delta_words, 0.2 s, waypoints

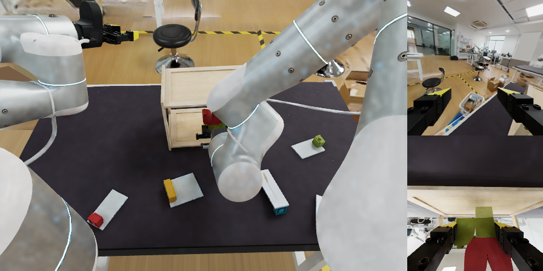R 48 672 598, -8 48 87, -100 -1 -9, 65. L -248 430 794, 60 34 73, 79 -12 -59, 87. Camera 740, 0 77 64, 100 0 0

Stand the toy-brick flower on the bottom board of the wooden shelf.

R right 3 down 1 away 41 tipaway 1 cw 1 close 41
